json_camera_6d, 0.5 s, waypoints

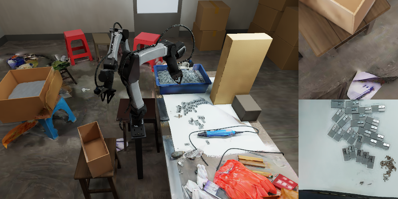R 173 -114 1116, 35 66 66, 23 62 -75, 44. L -295 8 1253, -21 95 24, -87 -29 40, 44. Camera 1091, 0 -77 -64
{"right": {"position": [0.173, -0.114, 1.116], "rotation": [0.907, -0.415, -0.067, 0.229, 0.622, -0.749], "gripper": 0.044}, "left": {"position": [-0.295, 0.008, 1.253], "rotation": [-0.450, 0.123, -0.885, -0.869, -0.289, 0.401], "gripper": 0.044}}

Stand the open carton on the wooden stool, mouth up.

{"right": {"position": [0.173, -0.114, 1.116], "rotation": [0.908, -0.414, -0.066, 0.229, 0.621, -0.749], "gripper": 0.045}, "left": {"position": [-0.406, 0.130, 1.194], "rotation": [-0.730, -0.185, -0.658, -0.458, -0.583, 0.671], "gripper": 0.045}}
